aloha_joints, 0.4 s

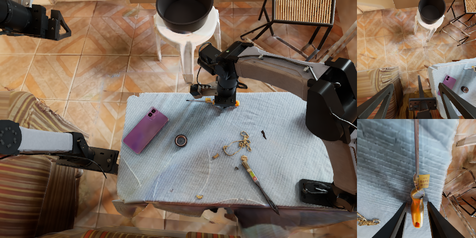R joints 53 132 107 -66 1 -40, 263 -47 16, -1 -2 -100, 100 5 -1, 40. L joints 11 77 99 -85 7 12, 276 436 304, 47 -3 -88, -4 -100 1, 92. Camera -84 -1 715, 35 14 -93, 16 -98 -9
[0.199, 1.336, 1.732, -1.477, 0.130, 0.206, 1.00, 0.931, 2.296, 1.866, -1.146, 0.011, -0.700, 0.44]

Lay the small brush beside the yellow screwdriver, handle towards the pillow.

[0.199, 1.336, 1.732, -1.477, 0.130, 0.206, 1.00, 0.932, 2.220, 1.873, -1.159, 0.015, -0.697, 0.44]
